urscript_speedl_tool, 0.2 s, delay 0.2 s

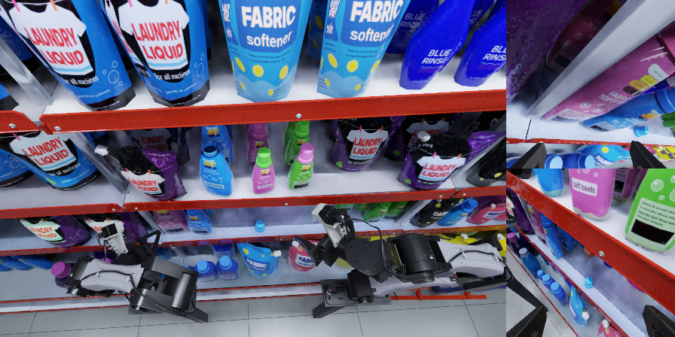R 125 648 249, -64 41 65, 70 -4 72, 88. L -343 815 282, 32 42 85, 77 -63 2, 74. Camera 969, -2 84 54, 100 3 0

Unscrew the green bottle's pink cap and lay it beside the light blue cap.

speedl(in_tool([0.119, 0.040, 0.028, -0.55, 0.49, 0.10]), a=5) # right
rq_move(15) # right
speedl(in_tool([-0.054, 0.060, 0.025, -0.28, -0.30, 0.64]), a=5) # left
rq_move(66) # left
